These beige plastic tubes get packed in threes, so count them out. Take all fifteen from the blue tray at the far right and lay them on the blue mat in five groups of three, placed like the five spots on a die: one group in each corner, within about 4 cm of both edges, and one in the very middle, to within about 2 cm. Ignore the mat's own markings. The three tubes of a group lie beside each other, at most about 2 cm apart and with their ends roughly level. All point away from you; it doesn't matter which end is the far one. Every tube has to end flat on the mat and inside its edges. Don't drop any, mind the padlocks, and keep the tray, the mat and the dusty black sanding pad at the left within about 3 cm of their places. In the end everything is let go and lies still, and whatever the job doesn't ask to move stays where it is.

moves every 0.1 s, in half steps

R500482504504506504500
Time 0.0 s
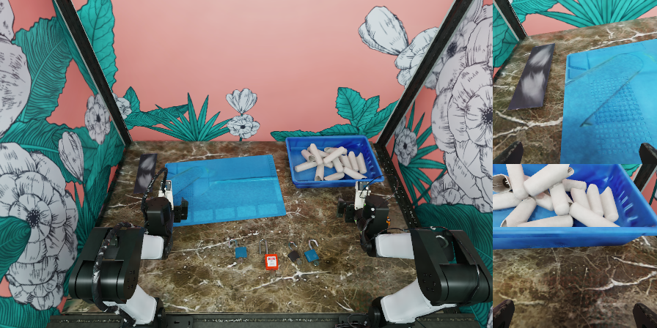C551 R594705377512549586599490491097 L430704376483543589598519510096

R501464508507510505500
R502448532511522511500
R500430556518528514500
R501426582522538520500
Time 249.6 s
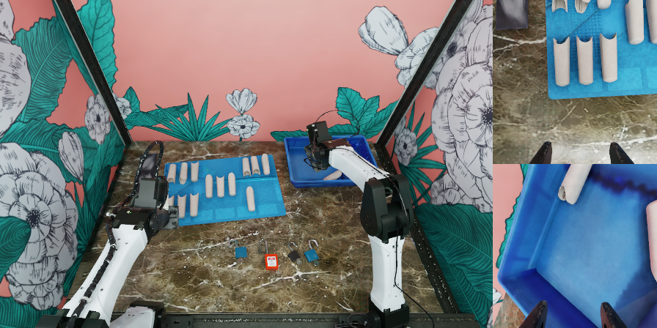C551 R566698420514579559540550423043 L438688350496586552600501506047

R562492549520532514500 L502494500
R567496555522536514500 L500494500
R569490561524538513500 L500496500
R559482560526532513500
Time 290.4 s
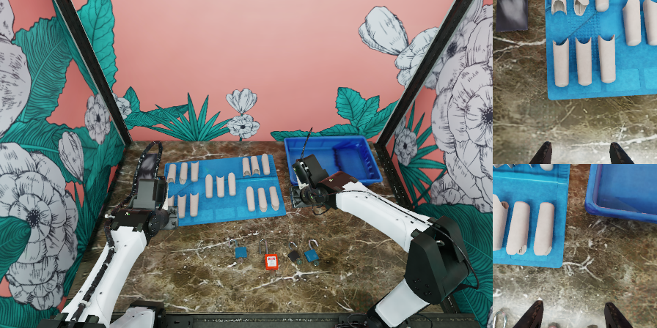C551 R543690368492588547599500516050 L438687349496585553600501506047

R524468479515502504500
R519464486515502504500
R515466490515502504500
R513470490513502505500
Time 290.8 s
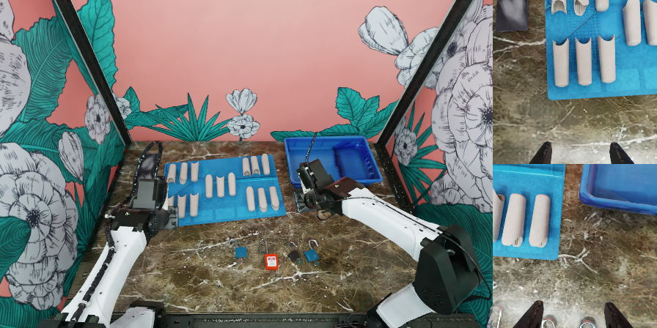C551 R545690365492587548599500516050 L438687349496585553600501506047

R515474488510500503500
R515474488510500503500
R513470490510502503500
R509470495511502505500
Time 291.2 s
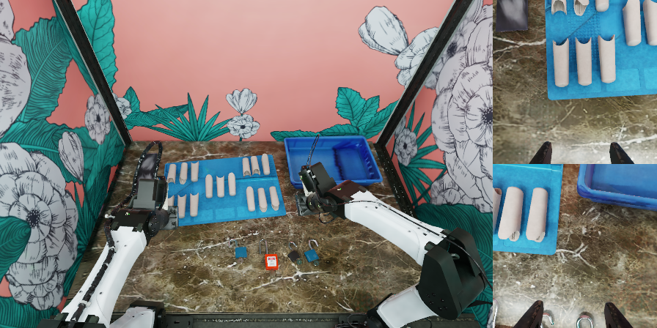C551 R546690363492588548599500517050 L438687349496585553600501506047

R508470499511502505500
R508472499510502503500
R508472499510502503500
R506472499510502503500
R506472499511502505500
R506472499511502505500
R506472499511502505500
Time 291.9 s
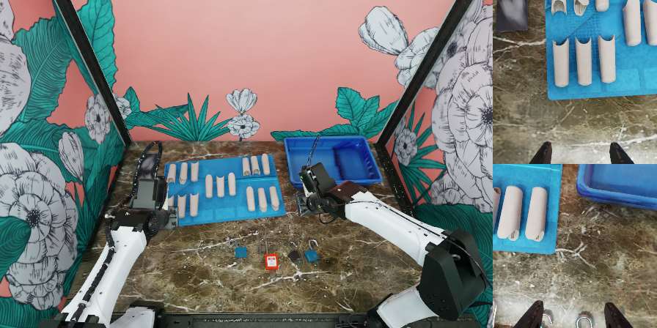C551 R546691363493588547599499517050 L438687349496585553600501506047

R506470501511502505500
R506468501511502505500
R504472502508502503500
R504480504508502503500
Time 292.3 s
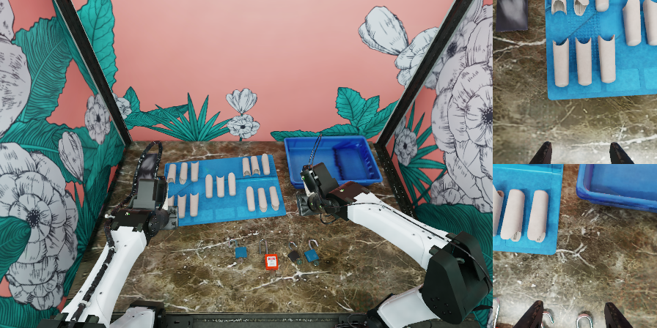C551 R547689362492587549599500517050 L438687349496585553600501506047

R504482504506502501500
R504482504506502501500
R504482504506502503500
R504482504506502503500
R504482504506502501500
R504482502506502501500
R504482504506502503500
R504482504506502503500
R504482502506502503500
R502482502506502503500
R502482502506502503500
R504482504506502503500
R504482504506502503500
R504482504506502503500
R502482502506502503500
R502482502506502503500
R502484502506502501500
R504486504
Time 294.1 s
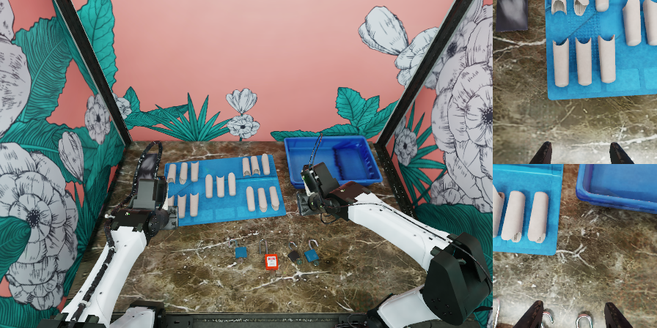C551 R547688362492586550599500517050 L438687349496585553600501506047

R504486504
R502486502
R502486502
R502486502
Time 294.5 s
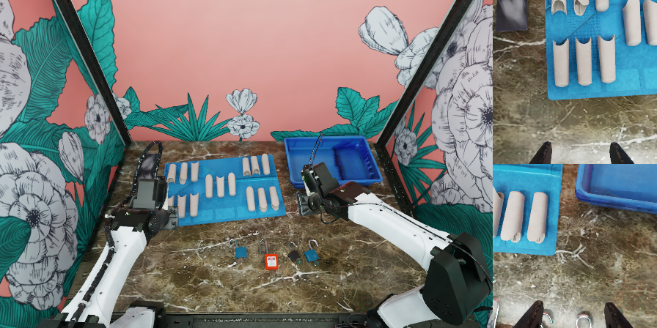C551 R547688362492586550599500516050 L438687349496585553600501506047

R502486502
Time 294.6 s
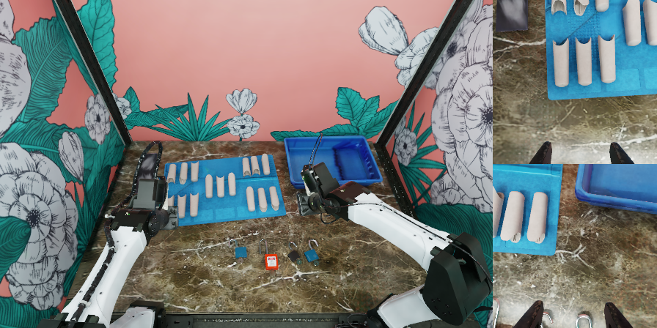C551 R547688362492586550599500516050 L438687349496585553600501506047

done
